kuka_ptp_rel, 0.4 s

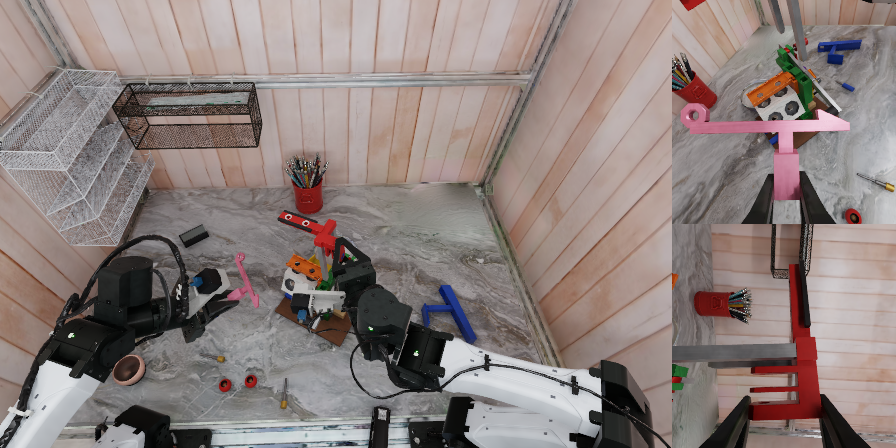R joints 64 58 42 18 47 -92, 262 -73 310, 96 28 -4, 3 5 100, 47. L joints -18 43 48 -39 34 36, 211 143 240, 46 -73 -50, -89 -42 -20, 17. Camera -115 -55 858, 63 -1 -77, -3 -100 -1

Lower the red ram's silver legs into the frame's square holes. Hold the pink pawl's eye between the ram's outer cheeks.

R: PTP_REL {A1 0.75, A2 1.82, A3 -5.76, A4 7.09, A5 -0.66, A6 -0.29}
R: GRIP(33.2)
L: PTP_REL {A1 0.01, A2 0.01, A3 -0.05, A4 0.03, A5 0.00, A6 0.01}
L: GRIP(2.0)
